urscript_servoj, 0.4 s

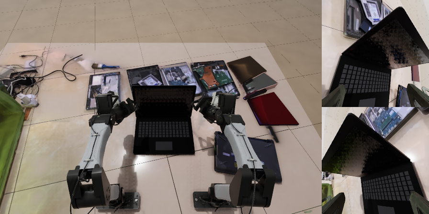R joints -2 80 64 -27 -27 37, 392 -170 229, 67 42 -61, -18 -70 -69, 91. L joints 4 80 64 -28 29 -35, 391 179 229, 67 -43 -61, 16 -71 68, 91. Camera -99 30 948, 57 -1 -82, -1 -100 0
servoj([-0.0390, 1.3914, 1.1117, -0.4718, -0.4659, 0.6465]) # right
rq_move(3) # right
servoj([0.0783, 1.3956, 1.1176, -0.4854, 0.5055, -0.6049]) # left
rq_move(2) # left

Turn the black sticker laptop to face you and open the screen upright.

halt
